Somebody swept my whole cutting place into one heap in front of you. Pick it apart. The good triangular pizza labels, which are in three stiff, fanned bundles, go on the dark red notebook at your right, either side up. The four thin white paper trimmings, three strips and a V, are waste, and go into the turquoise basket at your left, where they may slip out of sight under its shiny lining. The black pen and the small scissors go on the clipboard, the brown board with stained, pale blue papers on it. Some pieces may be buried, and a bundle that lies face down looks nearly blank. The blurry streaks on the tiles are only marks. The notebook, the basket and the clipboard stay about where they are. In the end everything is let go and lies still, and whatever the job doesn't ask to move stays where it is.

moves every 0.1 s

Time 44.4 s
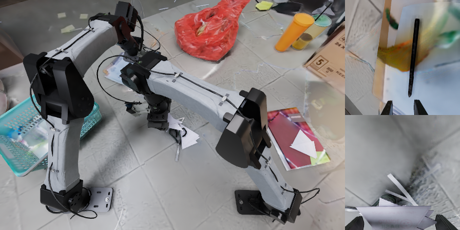C565 R492628300511599494508505600079 L462625378511588545477547415025

R498487503502501502500
R498487503502501502500
R497487504503500503500
R497489504503500503500
R499491503
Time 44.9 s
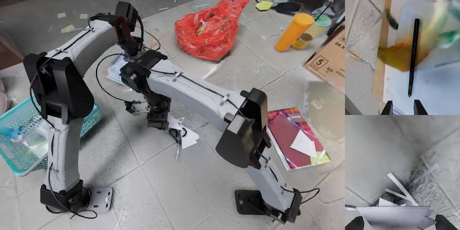C565 R492627300511599494508505600079 L462625378511588545477547415025

R499491502
R499491502
R499492502
R500493502
R500496501
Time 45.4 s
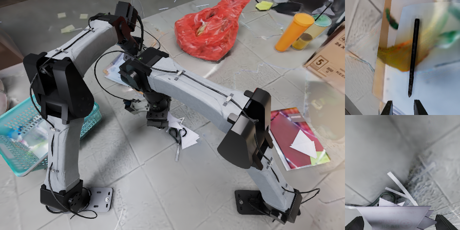C565 R491625300509600496508503600079 L462625378511588545477547415025

hold
hold
hold
R515501501500504499500 L505499490498496498500
R530501502500509499500 L509499479496491496500
R542501501500512499500 L514496471495487494500
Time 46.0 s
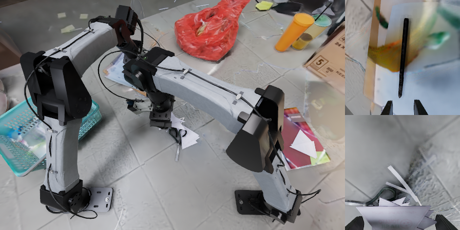C565 R495624300508600497510503599079 L461628373510590542482543411025

R548502503500515499500 L518490469495484493500
R549505502500516498500 L523488468496484492500
R547508500499516498500 L523491468495483492500
R547509499499516498500 L521495467495482493500
R547509499499516498500 L519496468495481493500
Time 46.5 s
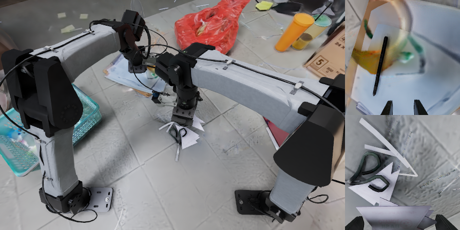C565 R514622302506600497529501596079 L467626360509593537503536407025

R548508499499515498500 L519496467494481493500
R548508500499515498500 L519494468495481493500
R547509500499515498500 L519494467495481494500
R547510499499515498500 L518496465494481495500
R547510498499515498500 L518497464494481495500
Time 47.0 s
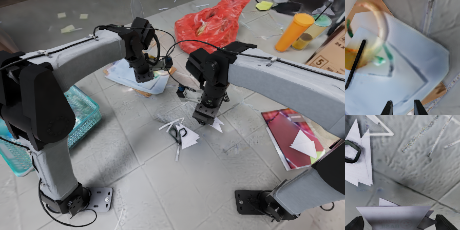C565 R533622303504600498546500589079 L474625348508594532526529408025

R547509498499515499500 L517497464494481495500
R546509498499515499500 L516497464493480495500
R546510498498515499500 L516497464494480496500
R545511497498514499500 L516497465494480496500
R545511497498514499500 L516498464494480496505
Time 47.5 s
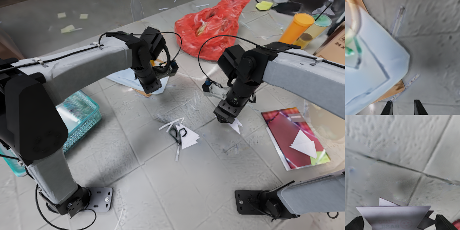C565 R552621304503600499564498577079 L480625334506597525547519414026

R545510497498513499500 L516497465494480496505
R545510497498512499500 L516497464494480497500
R545511497497512499500 L516497464494480497500
R545511496497511500500 L516498464494480497500
R544511496497511500500 L515498465494479498500
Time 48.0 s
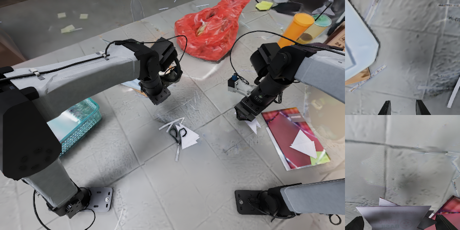C565 R571621305503600500578498562079 L486624320505598519566511426029

R544511495498511500500 L515498464494479498500
R543511496498511500500 L515499464495479498500
R543511495497511501500 L515499464495479498500
R542511496497511501500 L515498463494479499500
R542511497497511501500 L515498463494479499500
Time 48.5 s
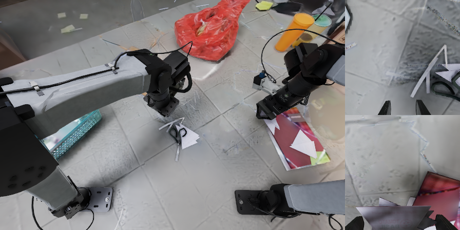C565 R590621304503600500588497546079 L492624307502599513582505443029

R541510499497510502500 L515499463494480499500
R541511502498510502500 L515498463494479499500
R541513504498510502500 L514498462494479499500
R540515503497510503500 L515499462494479499500
R539522504497506503500 L515499461494479499500
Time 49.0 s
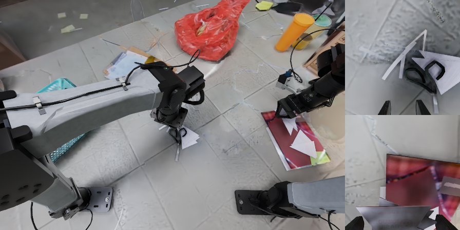C565 R608621304503600501595497531079 L498623294501600508593502463029

R537529505497502503500 L515500461493479500500
R533534504497499503500 L514500461493479500500
R522536502497498503500 L516504460494480500500
R513535501497497503500 L517509458494482500500
R505533499497497504500 L514512461495485501500
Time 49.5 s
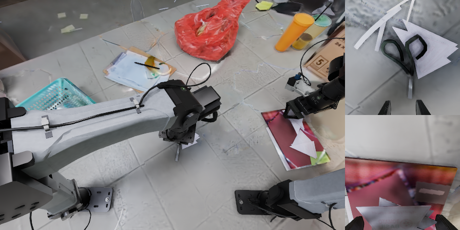C565 R620628307505600503595495530079 L504625279499600502599501484029

R501534495495498505500 L509519470496489501500
R498535491494499505500 L508525480497493501500
R495533490494500505500 L503520486497496502500
R494530490494500506500 L501514490497498502500
R494526490494500505514 L501511492498499502500
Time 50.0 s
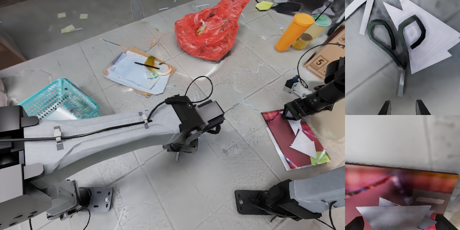C565 R621632308505600503595494531082 L506629275501600501600499491029

R494525491494500505514 L500509492498500502500
R494523491494500505508 L500508493498500503500
R494522491494500505500 L501507493498500502500
R494510491494500505500 L501507494
R494500491494500505500 L500506496
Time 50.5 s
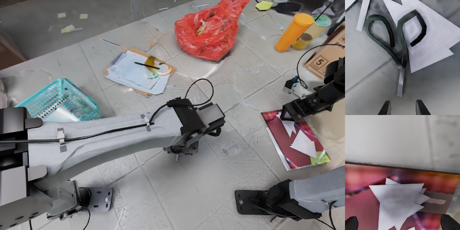C565 R621632306504600501595496531092 L506630273500600500600500492029

R496499494496500504500 L499505498
R499493501 L499503499
R499491501
R499488501
R500489502
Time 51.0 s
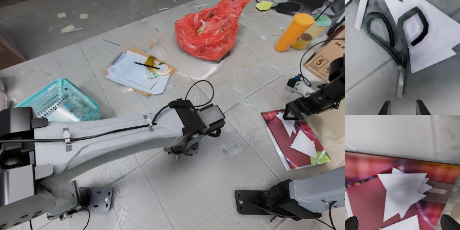C565 R620628305502600499595498531092 L506631273499600500600501492029

R499491502
R499493501
R499494500
R499494501
R499494501
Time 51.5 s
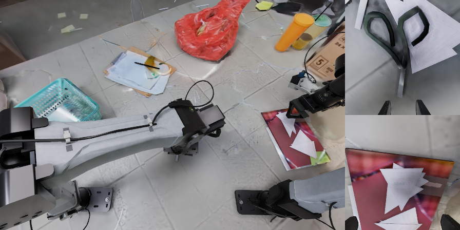C565 R620623306502600499595498531092 L506631273499600500600501492029

R499497501
R499499501
hold
R499502501
R499502501
R499503501
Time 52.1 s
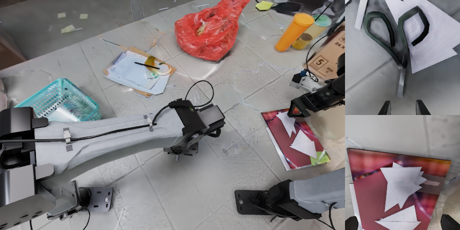C565 R620622306503600499595498531092 L506631273499600500600501492029

R499503501
R499503500
R500503500
R500503500
R500503500
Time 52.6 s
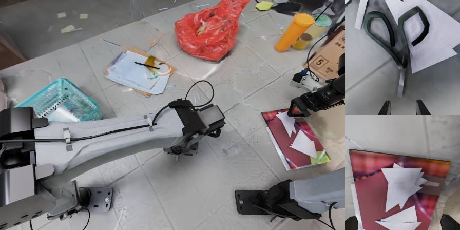C565 R620622306501600500595499531092 L506631273499600500600501492029

R500504499
R500504499
R500504499
R499504499
R500503499
R499502499
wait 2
L501509499
L502518498
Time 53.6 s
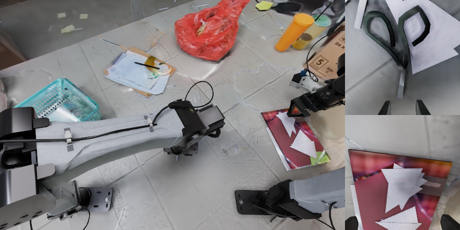C565 R620622306501600500595499531092 L506633273499600500600501492029

L502524498
L501526498
L501519499
L501513500
L501507501
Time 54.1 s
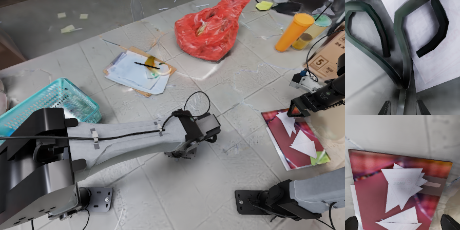C565 R620622306501600500595499531092 L506641272498600499600502491029

L502505501
L502504501
L502503501
L502502501500500500495
L502502501500500500495
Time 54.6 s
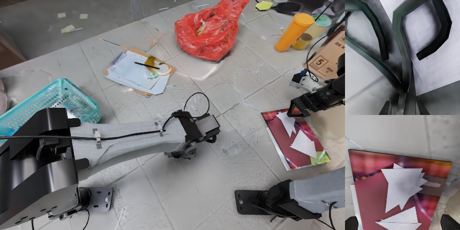C565 R620622306501600500595499531092 L506642272498600499600501491027

L502502501500500500494
L501501501500500500494
L501501501500500500494
L501502501500500500494
L500501501500500500494
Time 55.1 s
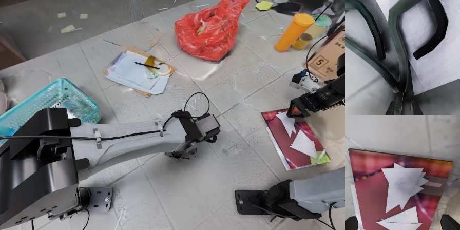C565 R620623306501600499595499531092 L506642272499600498600500491016

L500501501500500501494
L499501501501500501494
L500501502501500500495
L500501502501500501495
L499501501501500501495
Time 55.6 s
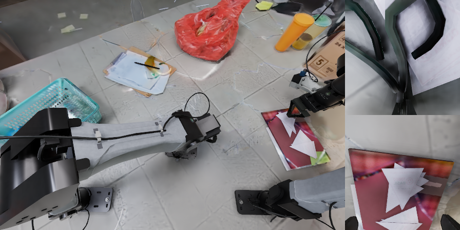C565 R620623306501600499595499531092 L507642271500600498600500491007

L499501502501500501495
L499501502501500501495
L499501502501500501495
L499501502501500500507
L500496502
L498491501
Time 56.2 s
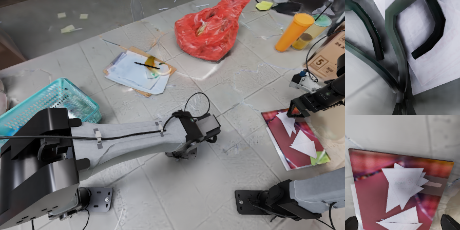C565 R620623306501600499595499531092 L507642271499600498600500491006

L500481502
L501472503
L507453505502500497500
L511437507503500495500
L513446508505500492500
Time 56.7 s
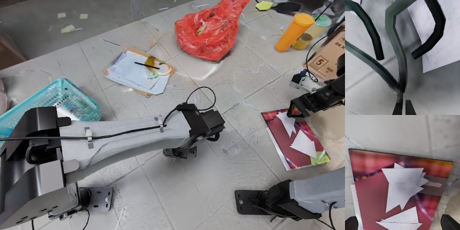C565 R620623306501600499595499531092 L504634270492599494599508491006

L514461508505500490500
L509474506505500492500
L507478505504500494500
L506479505504500494500
L507479505504500494500
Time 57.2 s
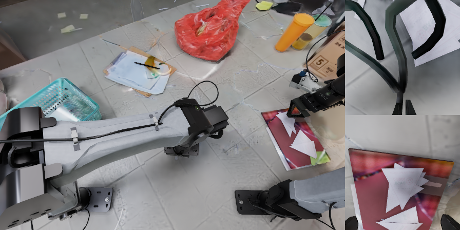C565 R620623306501600499595499531092 L506630271495600496600505491006

L506481505504500494500
L504486504503500496500
L501494502
hold
hold
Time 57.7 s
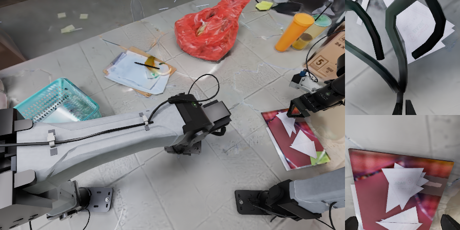C565 R620623306501600499595499531092 L507625272500600499600500491006

hold
L493500512500496500500
L487499525500492500500
L482498535501488500500
L479497542501486500500
L481497540502487499500
L482498540502487499500
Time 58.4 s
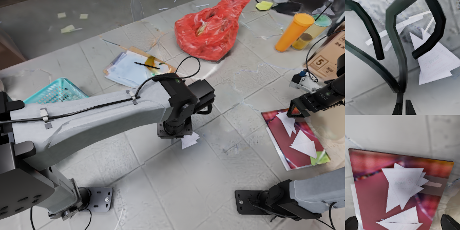C565 R620623306501600499595499531092 L500624285500600501600500507006

L481499540501487499500
L482499540501487499500
L481503540500487500500
L480507539500487501500
L480511539499487502500
